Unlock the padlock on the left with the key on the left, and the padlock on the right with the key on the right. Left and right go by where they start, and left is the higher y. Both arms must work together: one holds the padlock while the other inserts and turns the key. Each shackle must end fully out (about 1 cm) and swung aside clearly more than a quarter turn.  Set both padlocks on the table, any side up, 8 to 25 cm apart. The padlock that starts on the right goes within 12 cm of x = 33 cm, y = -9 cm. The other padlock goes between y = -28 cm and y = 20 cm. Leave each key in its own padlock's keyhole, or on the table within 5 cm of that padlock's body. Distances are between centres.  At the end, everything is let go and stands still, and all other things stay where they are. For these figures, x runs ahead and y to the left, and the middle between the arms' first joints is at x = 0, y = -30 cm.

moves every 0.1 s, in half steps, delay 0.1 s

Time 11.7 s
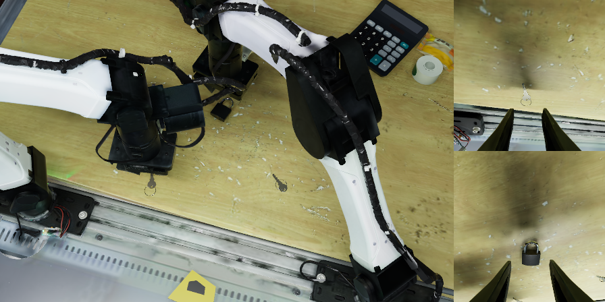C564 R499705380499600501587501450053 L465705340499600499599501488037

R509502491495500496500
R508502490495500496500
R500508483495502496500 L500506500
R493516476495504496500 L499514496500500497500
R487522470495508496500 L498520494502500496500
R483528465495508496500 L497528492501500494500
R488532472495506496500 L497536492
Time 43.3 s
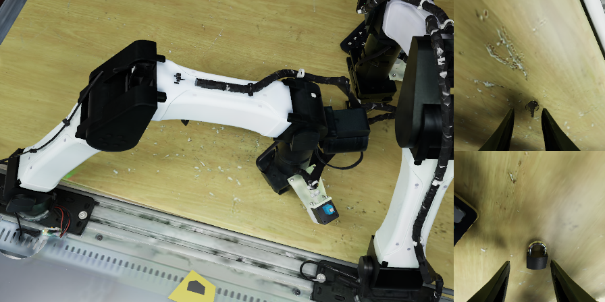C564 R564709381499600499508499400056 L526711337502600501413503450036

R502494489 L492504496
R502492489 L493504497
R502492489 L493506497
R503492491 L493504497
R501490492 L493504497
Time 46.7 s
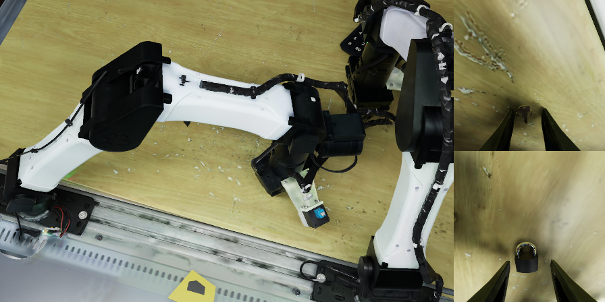C564 R563711377499600497503497400056 L523714337497600500412497453036

R492532513 L501518502
R491524511 L503512500501500502500
R492520510500498500460 L503514500501500502484
R492520506499498498460 L503514500501500502484
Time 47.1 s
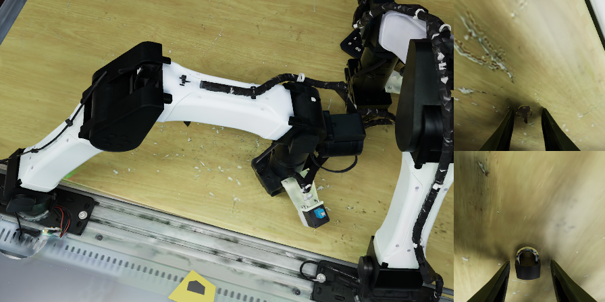C564 R563713377499600499503499400046 L523714337497600500412497453033

R492520506497498500463 L500514500501500502490
R492520506497498500469 L500512500
R491520504498498501469 L500514500
R491520504497498500469 L500514500
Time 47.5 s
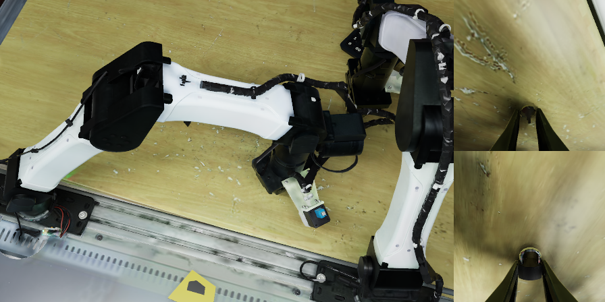C564 R564713377500600499503499400032 L524714337497600500412498453021

R491520504 L500512500500500503480
R491520504 L500512500500500503480
R491520504 L500512500500500503481
R491520504 L500514500500500503481
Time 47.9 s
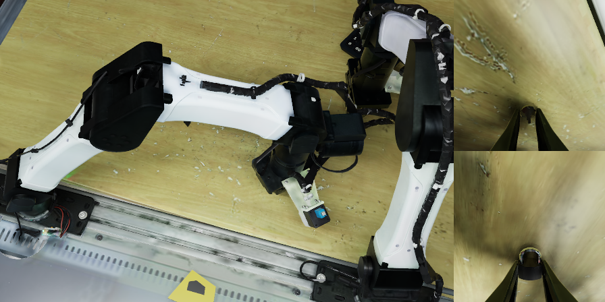C564 R563713377500600499503499400032 L524714337497600500412498453020

R491518504 L500512500500500503481
R487496502 L497492500
R481474501 L494468499
R465450492510486515490 L487442495505506487490
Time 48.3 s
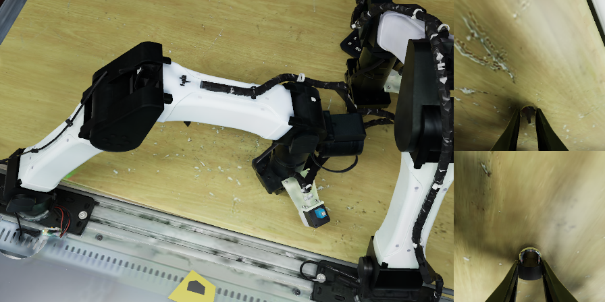C564 R563713377501600499503499400032 L523714337496600500412497453020

R453426489523476526490 L483416493510510466490
R436408481539464541490 L478392489515516441490
R419398481550454551490 L493364490520522417490
R401402481556448559490 L511358488525526402490
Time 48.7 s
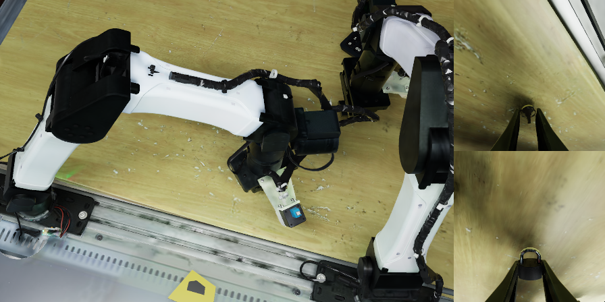C564 R557705373491599507512508401032 L513708337503600502410504456020

R390408482558444559490 L517366486525526400490
R380408481561442563490 L517376486525524400490
R374402480563440563490 L514376488525524400490
R366398479567438565490 L514370488526524397490
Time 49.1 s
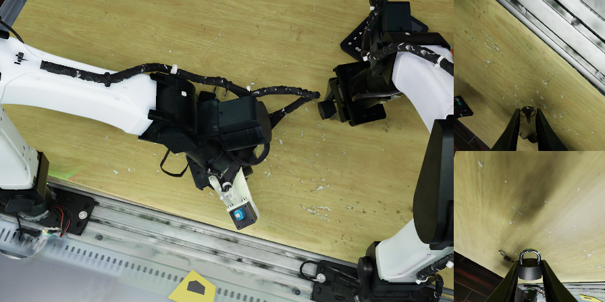C564 R544694366463590523528534410032 L505694334541591507414541471020

R364394476569438567490 L515362490524524395490
R365394475570438566490 L516362491523522394490
R367390473571438567490 L514362492523522394490
R375388475574438568490 L516366499523524394490
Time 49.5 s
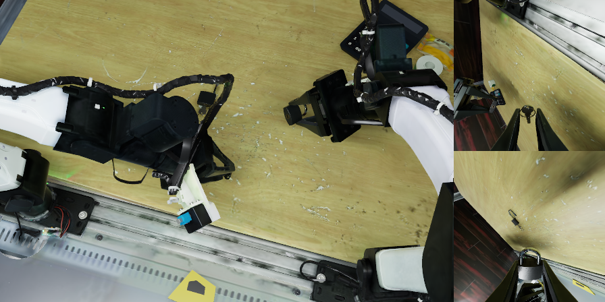C564 R526685359434569530534563430032 L499685332574567508434574487020

R381388473575438569490 L517364500522524392490
R395388476576440571490 L523368506520524396490
R406388473576438571490 L525370504518522400490
R425392477576442567490 L528370505517520413490
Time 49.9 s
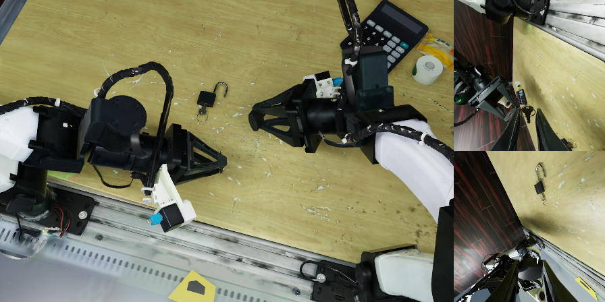C564 R510678354412540525526586456032 L498681333592538503462592499020

R441402478574446561490 L527374503515516424490
R457414477566456549490 L519380499511512439490
R469420473560462541490 L511392495509508450490
R479428473551470531490 L504410492506506459490
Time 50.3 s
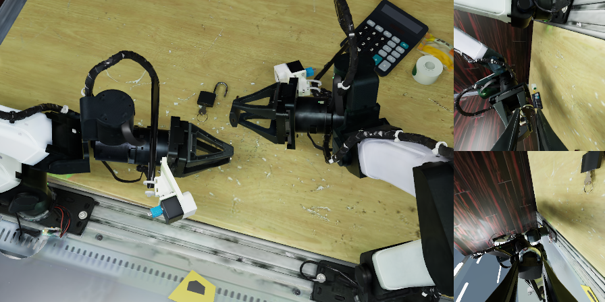C564 R502673353402514515510597476032 L501676335598518498482598505020

R488434476544478521490 L502426496504504468490
R495444479536484514490 L502436499502502472490
R497460482527486508490 L500440500502500474490
R499470484522488507490 L500442500503500476490
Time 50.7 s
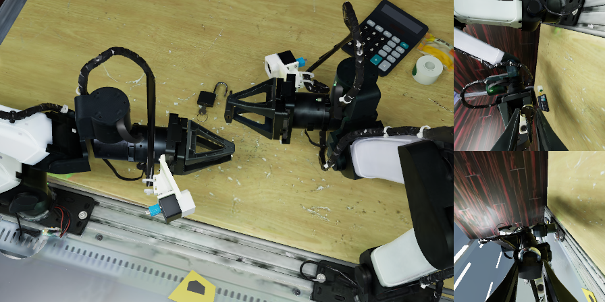C564 R500668352401504509503599488032 L501672334599513496487599506020

R498474487521490505490 L500444500503500476490
R498474487521492505490 L500444500503500476490
R499478488519492503490 L500444500503498476490
R499478488519492503490 L501444502503498476490
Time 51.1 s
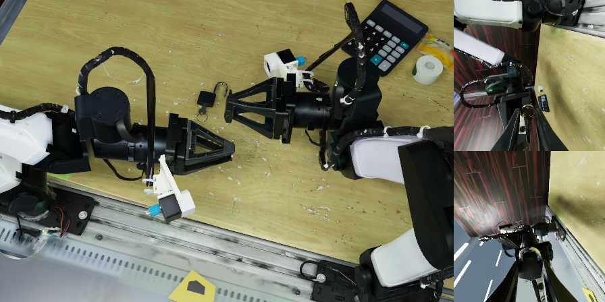C564 R500667352400503508502599489032 L501672334599513496488599506020

R499478488519492503490 L501444502503498476490
R499478488519492503490 L501444502503498476490
R499478488519492503490 L501444502503498476490
R499478491518492505490 L501444502503498476490
R498482494515494504490 L500448500502498479490
R499486496511498502490 L500456500502500482490
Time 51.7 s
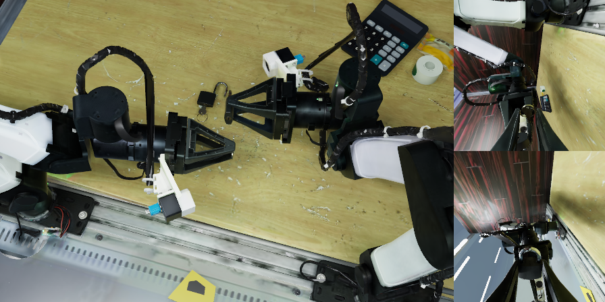C564 R500666350400502505501600493032 L502670334599510496491599507020

R500492500506500501490 L497464500500500486490
R498494501 L499472498499500488490
R498494501 L499474498500500490490
R498494501 L499476498500500490490
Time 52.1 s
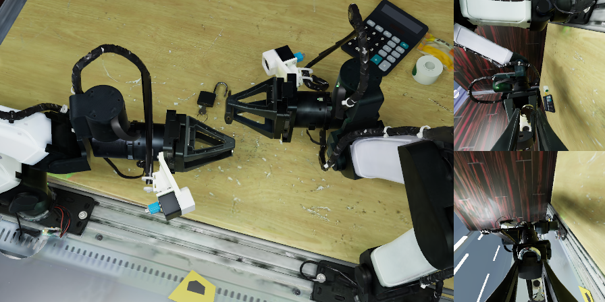C564 R500666350400501505501600495032 L502668334600507496494600507020

R498494501 L499476498500500490490
R498494501 L499476498499500491490
R500494500 L499478498499500491490
R501494502 L499478498499500491490
R501496502 L499478498499500491490
L499478498499500491490
L499478498499500491490
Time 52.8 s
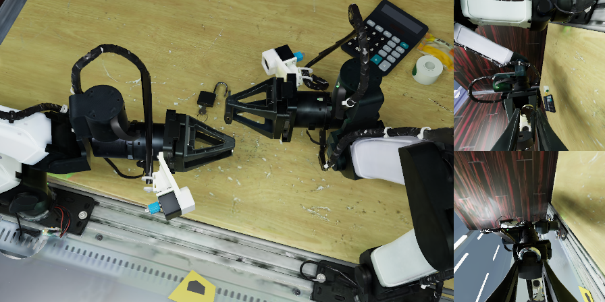C564 R500665350400501505501600496032 L502668334600506496494600507020

L499480498500500493490
L500486500
L500492500
L501496502
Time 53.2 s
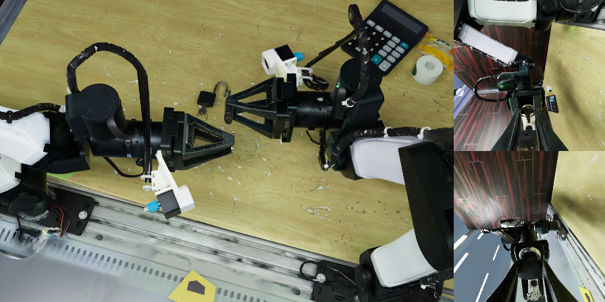C564 R500665350400501505501600496032 L501666334600503496497600508020

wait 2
L495496503499506498490
L489494505496512498490
L485492506496516498490
L480494499496520501490
L486500490497520502490
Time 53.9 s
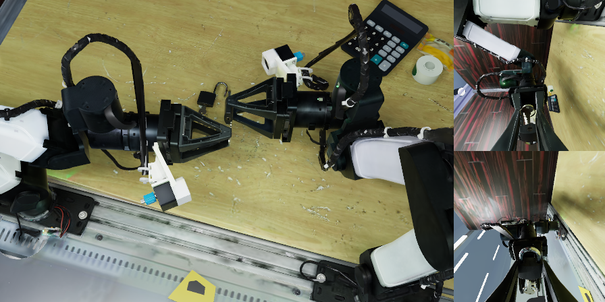C564 R500665350400501505501600496032 L500664337600501494500600507020

L492508489496516505490
L496518488496510508490
L500518493496506508490
L500518497496504508490
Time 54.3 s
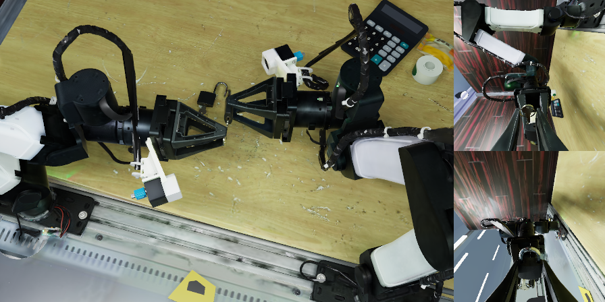C564 R500665350400501505501600496032 L499662336599499488502600506020

L499518498497502507490
L500518500497502507490
L500518500497502507490
L500518500497502507490
L500518500497500507490
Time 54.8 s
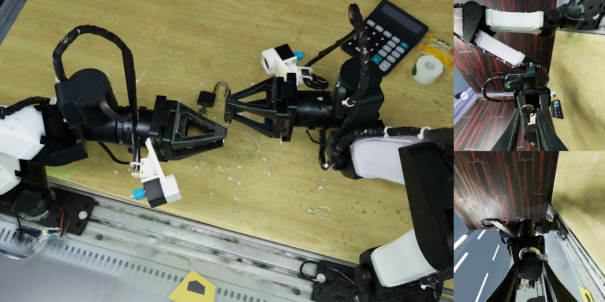C564 R500665350400501505501600497032 L499662335599499487502600506020

L501518502497500507490
L501518502497500507490
L500518500497502507490
L500518500497502507490
L501518502497500507490
L501518502497500507490
L501518502497500507490
L501518502497500507490
L501518502497500507490
L500518500497502507490
L500518500497502507490
L500518500497502507490
L501518502497500507490
L501518502497500507490
L501518502497500507490
L501518502497500507490
L501518502497500507490
L500516500497500507490
L500516500497500507490
L500516500497502507490
L500514500497502507490
L500514500497502507490
L500516503497500507490
L500516503497500507490
L500516503497500507490
L500514503497500507490
L500514503497500507490
L501514502497500507490
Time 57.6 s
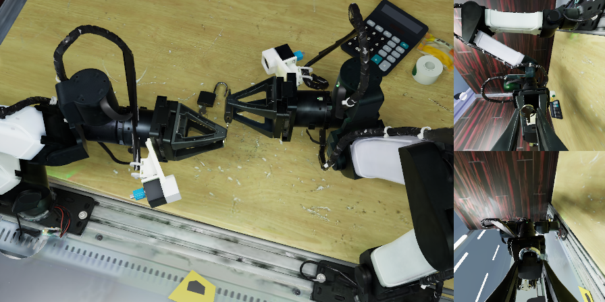C564 R500665350400501505501600497032 L499662335599499487501600506020

L500512500
L500510500
L500510500
L500510500
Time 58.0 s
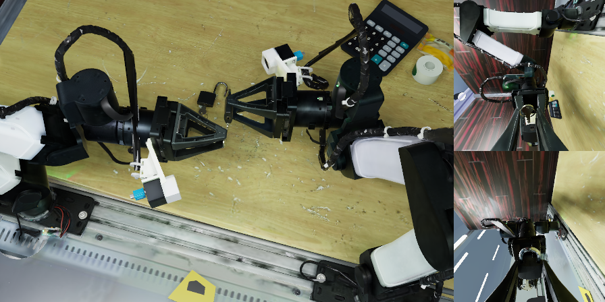C564 R500665350400501505501600497032 L499663335599500487501600506020

L500508500
L500508500
L500508500
L500508500
L501508502495500503490
L500508503491502504490
L500508503493502505490
L501506502495500503490
L502506499
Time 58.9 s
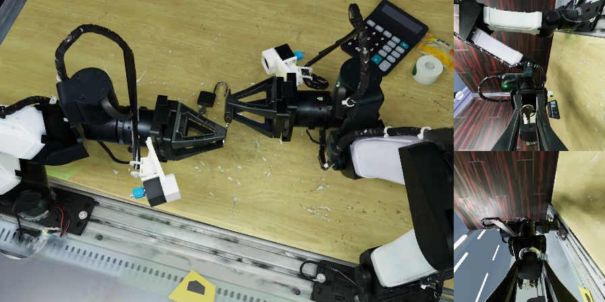C564 R500665350400501505501600497032 L499663336599501487500600503020

L502506499
L500506497
L500506497
L500506497
L500506497
L500506497
L500506497
L500506497
L500506497
L500506497
L502506499
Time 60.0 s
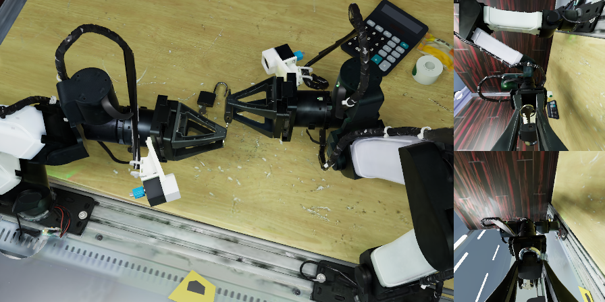C564 R500665350400501505501600497032 L499663336599501487499600503020

L500504500
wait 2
L501502504498498501490
L501502509498494501490
L502502513498492501490
L504502517500490500490
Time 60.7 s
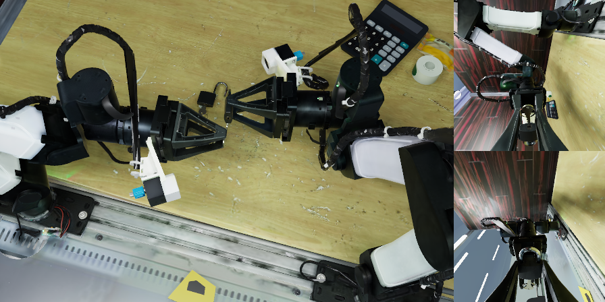C564 R500665350400501505501600497032 L499664336599501487499600502020

L502502520500488500490
L502502520500488500490
L504498519500488500490
L504498519500488500490
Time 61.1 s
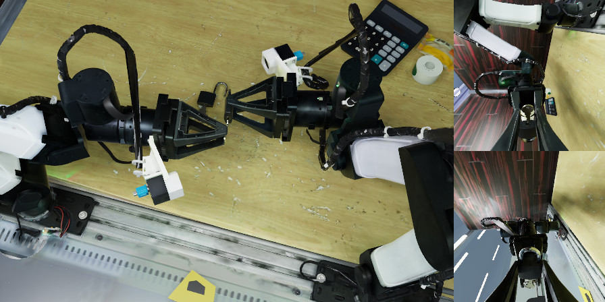C564 R500665350400501505501600497032 L499664338600502491498600502020

L505498518502488499490
L507498517502490499490
L508498519502488499490
L508496521502486499490
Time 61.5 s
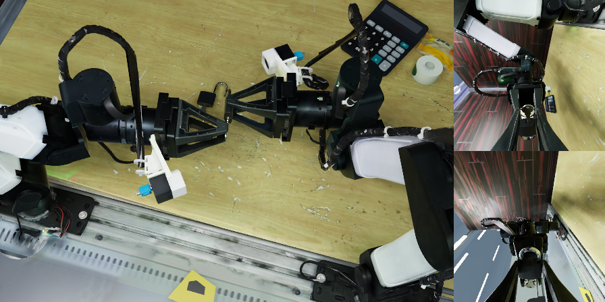C564 R500665350400501505501600496032 L499665339600502493498600501020

L506496523500490500490
L504496524500496500490
L503496525500500500490
L503496525500502500490
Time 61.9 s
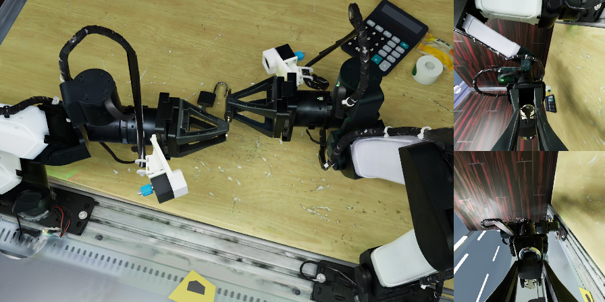C564 R500665350400501506501600496032 L499665339600502493498600502020

R499498496 L503496522
R499498496 L505496521
R499498496 L505496521500492500490
R499498496 L505496521500492500490
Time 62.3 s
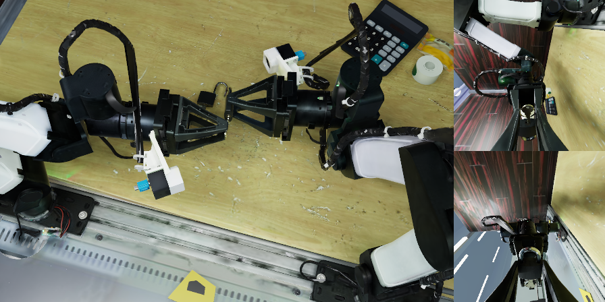C564 R500665351400501507501600496032 L499665340599502490499600502020

R499498496 L505496521500492500490
R498498494 L505496521500492500490
R499498496 L505496521500492500490
R499498496 L505496521500492500490
R499498496 L505496521500492500490
R499498496 L505496521500492500490
R498498494 L505496521498490501490
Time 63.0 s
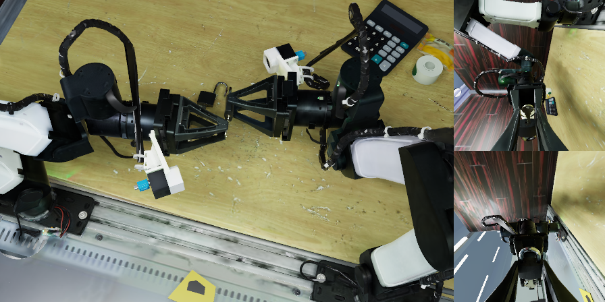C564 R500665351400501507501600496032 L499665340599501489499600502020

R498498494 L505496521498490501490
R498498494 L505496521498490501490
R498498494 L505496521500490500490
R498498494 L505496521501490502490
R499498496 L505496521500490500490
R499498496 L505496521500490500490
R499498496 L505496521500490500490
R499500496 L505496521500490503490
R499500496 L505496521500490503490
R499500496 L504496519500490503490
R498500494 L504496519500490500490
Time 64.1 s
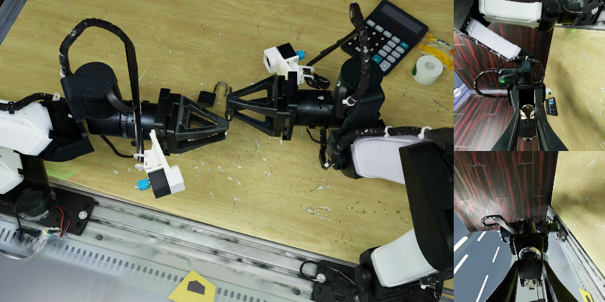C564 R500665351400501507501600496032 L499664340599502489499600501020

R498500494 L504496519500490500490
R498500494 L504496519500490500490
R498500494 L504496519500490500490
R498500494 L503498522500490500490
R498500494 L504498524500490500490
R498500494 L503498525501490502490
R498500494 L504500527501490502490
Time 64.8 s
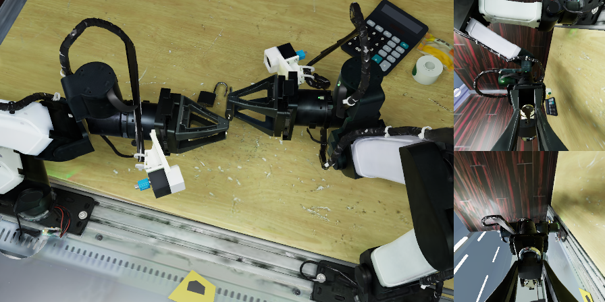C564 R500665351400501507501600496032 L499664340599501489499600501020

R497500495 L503500529500488503490
R497500495 L505502531500488503490
R498500494 L503502529500486503490
R497500492 L503502529500486503490
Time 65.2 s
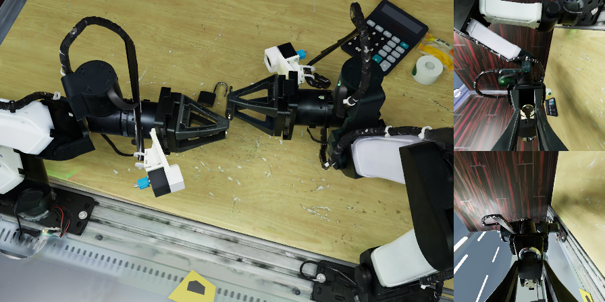C564 R501665351400501507501600496032 L499664340599501488499600501020

R497500492 L503502529500486503490
R497500492 L503502529500486503490
R497500492 L503502529500486503490
R495500493 L503502529500486503490
R497500492 L503502529500486503490
R497500492 L503502529500486503490
R497500492 L502498523500490503490
R497500492 L500494517500492503490
R497500492 L499492513500492503490
R497500492 L500488510500492503490
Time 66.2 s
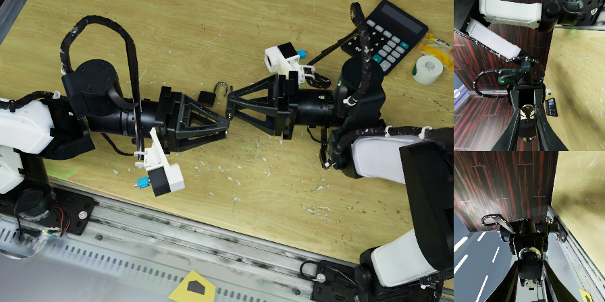C564 R501665351400501507501600496032 L500664340599502488498600501020

R497500492 L500486510501490502490
R497502492 L501484509500490500490
R499502496 L502482513502490499490
L503482515502490496490
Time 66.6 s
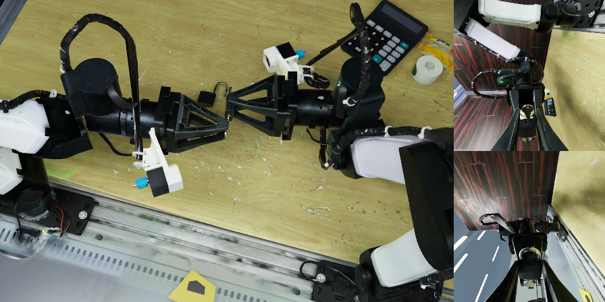C564 R500665351400501506500600497032 L499664340599504488496600500020

L504482519502492496490
L503482522502492496490
L504484524502492496490
L503486525502492496490
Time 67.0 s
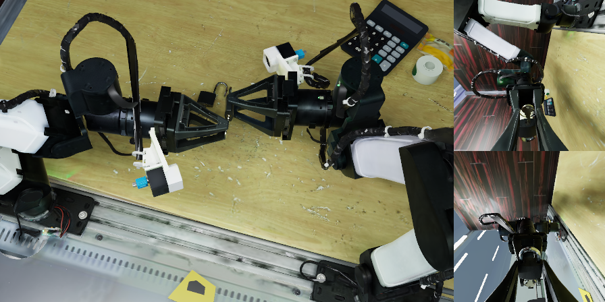C564 R500664351400501506500600497032 L499664339599504488496600500020

L504488527502490496490
L503492529502490496490
L503494529502488496490
L503496529502488496490
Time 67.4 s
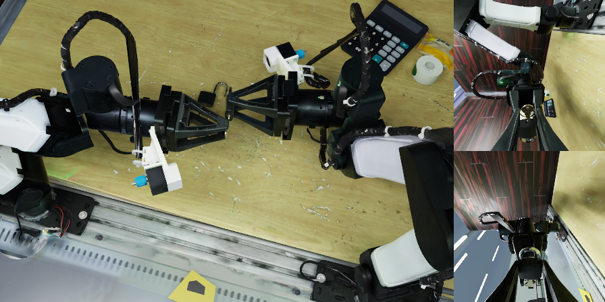C564 R500664351400501506500600497032 L499664340599504486496600500020

R498502497 L502496528502486496490
R498502497 L502496528503486498490
R497502495 L501496526503486498490
R497502495 L501496526502486499490
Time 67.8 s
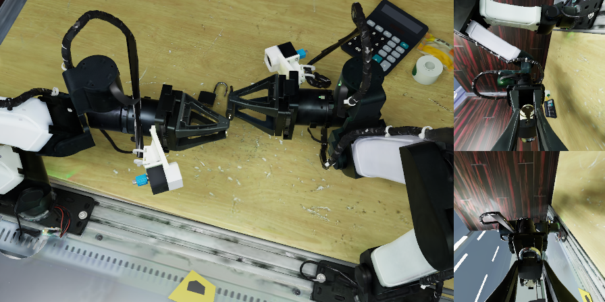C564 R501664351400501506500600497032 L500664340599504486496600500020

R497502495 L501496526502486499490
R497502495 L501496526502486499490
R497502495 L501496526503486498490
R497502495 L501496526502486499490
R497502495 L498494521502486499490
R497502495 L497492517502486499490
R497502495 L495492518502486499490
R498502497 L496490515502486499490
R499504498 L495490513502486499490
L495488513502486499490
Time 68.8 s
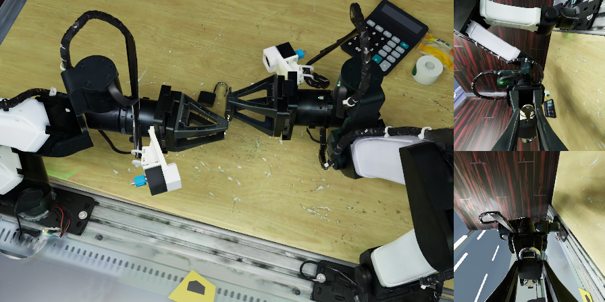C564 R500664350400500505500600498032 L499664340599504486496600500020

L495490513502488499490
R505504507 L498492514503490498490
R506504508 L499492516502490496490
R506504508 L498492518502490496490
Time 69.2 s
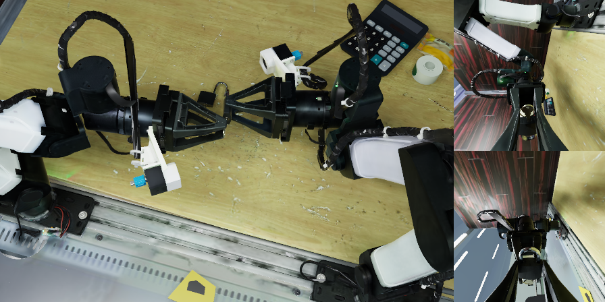C564 R499664349400500503500600498032 L499663340599505488495600500020

R506504508 L499492520502490496490
R506504508 L498492518502492496490
R506504508 L498490518502492496490
R506504508 L499490516502492496490
R505504507 L499490516502492496490
R502504506 L499490516502492496490
R502504506 L499490516502492496490
R502504506 L499490516502492496490
R503504505 L499490516502492496490
R503502505 L499492516503492498490
R503504505 L497492517503492498490
R503504505 L500494517503492498490
R503502505 L501496519503492498490
R503502505 L502496520503492498490
R503502505 L502496520503492498490
